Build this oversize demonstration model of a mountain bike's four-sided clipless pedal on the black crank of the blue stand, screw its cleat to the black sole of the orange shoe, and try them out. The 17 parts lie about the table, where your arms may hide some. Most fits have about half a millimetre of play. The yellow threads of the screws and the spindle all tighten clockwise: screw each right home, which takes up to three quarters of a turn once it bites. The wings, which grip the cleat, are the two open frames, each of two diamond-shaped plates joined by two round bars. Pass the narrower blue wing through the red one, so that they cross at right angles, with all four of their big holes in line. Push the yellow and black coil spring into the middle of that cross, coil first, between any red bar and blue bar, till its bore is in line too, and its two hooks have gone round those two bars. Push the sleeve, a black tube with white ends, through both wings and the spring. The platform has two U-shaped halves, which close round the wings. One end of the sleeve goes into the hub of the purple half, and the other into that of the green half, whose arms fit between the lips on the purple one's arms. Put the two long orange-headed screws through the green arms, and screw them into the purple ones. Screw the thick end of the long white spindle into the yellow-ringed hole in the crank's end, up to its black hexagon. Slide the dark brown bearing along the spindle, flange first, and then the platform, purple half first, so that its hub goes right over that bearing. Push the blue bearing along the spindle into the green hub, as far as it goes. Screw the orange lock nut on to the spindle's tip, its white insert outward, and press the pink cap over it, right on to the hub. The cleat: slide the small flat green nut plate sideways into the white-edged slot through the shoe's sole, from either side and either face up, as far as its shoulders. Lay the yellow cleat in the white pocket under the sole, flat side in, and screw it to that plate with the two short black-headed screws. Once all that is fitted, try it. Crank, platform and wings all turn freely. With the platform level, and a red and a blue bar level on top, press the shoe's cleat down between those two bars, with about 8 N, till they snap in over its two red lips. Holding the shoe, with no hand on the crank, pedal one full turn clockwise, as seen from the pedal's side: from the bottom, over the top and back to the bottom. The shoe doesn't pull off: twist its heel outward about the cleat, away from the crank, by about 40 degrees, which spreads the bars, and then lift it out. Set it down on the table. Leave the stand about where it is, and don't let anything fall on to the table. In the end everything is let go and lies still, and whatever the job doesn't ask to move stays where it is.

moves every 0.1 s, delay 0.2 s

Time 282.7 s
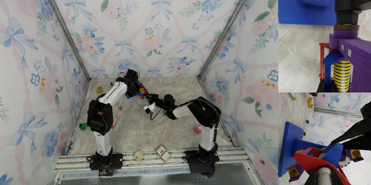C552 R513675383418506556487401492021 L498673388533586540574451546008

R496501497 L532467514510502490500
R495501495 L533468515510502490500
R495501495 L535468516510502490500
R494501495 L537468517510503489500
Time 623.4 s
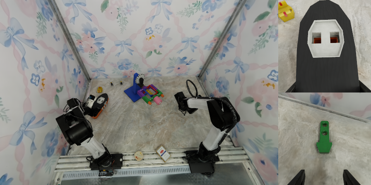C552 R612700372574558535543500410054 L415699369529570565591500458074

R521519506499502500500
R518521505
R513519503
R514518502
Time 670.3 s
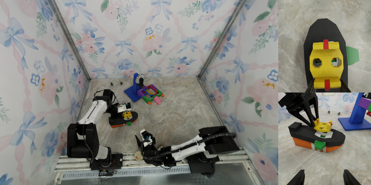C552 R501682312450525583586499551055 L472686345546588511520502402032

L501503498
L500503499
hold
hold
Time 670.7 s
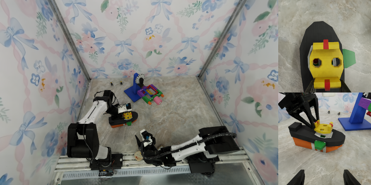C552 R501682312450525583586499551055 L473687344548587509520500402032

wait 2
L499503502500499501490
L498506503500498501490
L497507504500497501490
L497508505501496502490
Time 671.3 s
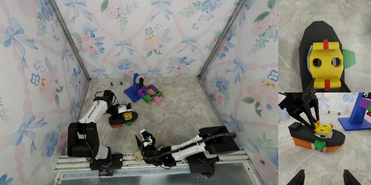C552 R501682312450525583586499551055 L473687344548587509519499402032

L497508506501495502490
L496508506501494502490
L496505506501495502490
L496503505501496502490
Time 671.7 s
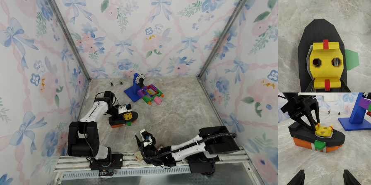C552 R501682312450525583586499551055 L473690344548587510521499402032

L496501505501497502490
L496501503500497503490
L496501502500497503490
L496501502500498503490
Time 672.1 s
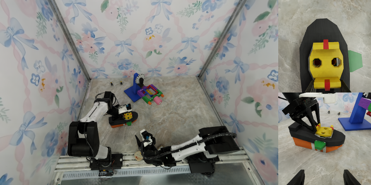C552 R501682312450525583586499551055 L473690345549587511522500403032

L496501502
L497501502
L498500501
hold
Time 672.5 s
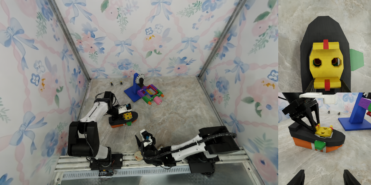C552 R501682312450525583586499551055 L472691345547588512524500403032

hold
hold
hold
L501501501
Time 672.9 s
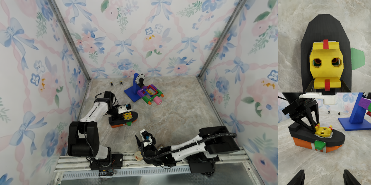C552 R501682312450525583586499551055 L472691345546588512524500403032

L501503501
L501505501500499500490
L501507500
L501507498
L501506498
L501504498
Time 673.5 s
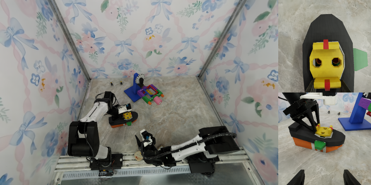C552 R501682312450525583586499551055 L472691346546588513525501403032

L501503498
L501503498
L501503498
L501503498
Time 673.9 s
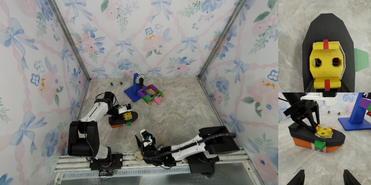C552 R501682312450525583586499551055 L472692346546588513525502403032

L500503498
L500503498
L500503498
L500503498
L500503498
L500503498
L500503497
L500503496498501500490
L500504495
L500504495
L500504495
L500504495
L500504495
L500504495
L500504495
L500504495
L500503495
L500504495
L500504495
L500504495
L500504495
L499504494
L499504493
L499505493
L499504494
L499504494
L499504494
L499504494
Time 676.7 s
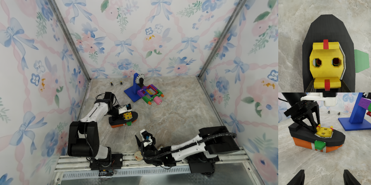C552 R501682312450525583586499551055 L472692346546588514525502403032

L499504494
L499504494
L499504494
L499504494
L499504494
L499504494
L499504494
L499504494
L498505493
L498505492
L498505492
L498505492
L498505492497501500490
L498505492497501500490
L498505492497501500490
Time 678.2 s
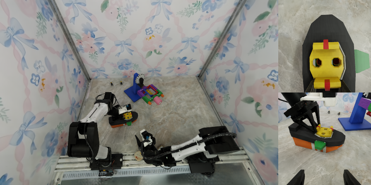C552 R501682312450525583586499551055 L472692346546587515525503403032

L498505492497501500490
L498505492496501500490
L498505492496501501490
L498505492496501501490
L498505492496500501490
L498505492496500501490
L498505492496500501490
L498505492496501501490
L497505491496501501490
L497506489496501501490
L497506490496500501490
L497506490496500501490
L497506490496500501490
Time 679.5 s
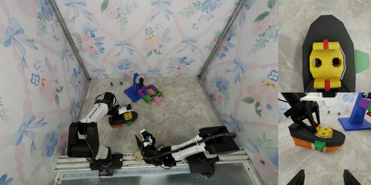C552 R501682312450525583586499551055 L472692346547587515525504403032

L497506490496500501490
L497506490495500501490
L497506490495500501490
L497505490495500501490
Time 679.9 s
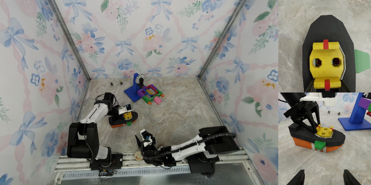C552 R501682312450525583586499551055 L472692346547587516525505403032

L497505490495500501490
L497506490495500501490
L497506490495500501490
L497506490495500501490
L497506490495500501490
L497506490495500501490
L497506490495500501515
L497506490495500501515
L497506490495500501514
L497500495
L497500495
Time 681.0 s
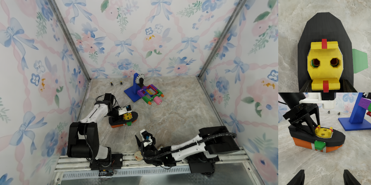C552 R501682312450525583586499551055 L472693345547587514525502403045

L497500495
L497500495
L497500495
L497500495
L497500495
L497500495
L497500495
L497500495
L497500495
L498500495
L498500497
L498500498
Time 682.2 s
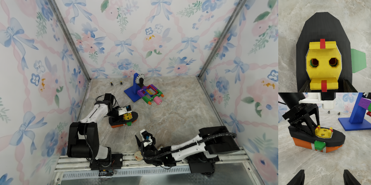C552 R501682312450525583586499551056 L472693344547587513524501403045

L498500498
L498500498
L498500498
L498500499
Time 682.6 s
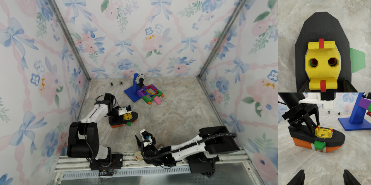C552 R501682312450525583586499551056 L472693344547587513524501403045

hold
hold
hold
hold
